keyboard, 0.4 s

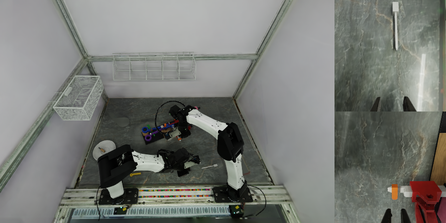R 94 772 435, -2 100 2, -41 -3 91, 12. L 136 824 254, 64 76 13, 19 1 -98, 27. Camera 871, 1 77 64, 100 -1 0

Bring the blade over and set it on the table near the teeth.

L> d45 f9 s2 e1 l1
